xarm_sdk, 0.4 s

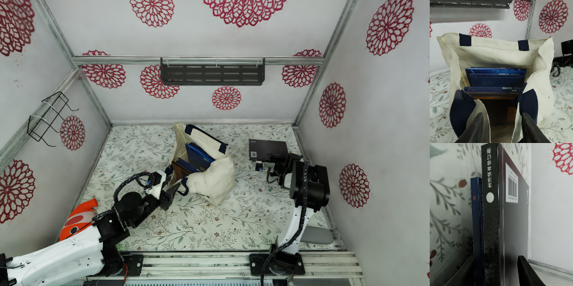R 471 -358 30, 85 26 -45, 49 -7 87, 45. L 235 85 219, 80 -57 -17, -58 -82 -1, 43. Camera -127 -68 881, 64 -1 -77, -1 -100 0
right.set_servo_cartesian([470.9, -358.4, 29.8, 117.5, -10.7, 101.3])
right.set_gripper_position(421)
left.set_servo_cartesian([234.8, 85.1, 218.8, -177.8, -80.2, -37.5])
left.set_gripper_position(406)

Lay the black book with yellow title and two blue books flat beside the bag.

right.set_servo_cartesian([436.1, -347.9, 29.6, 127.3, -15.3, 100.6])
right.set_gripper_position(474)
left.set_servo_cartesian([235.0, 85.2, 218.8, -177.4, -80.2, -37.8])
left.set_gripper_position(0)
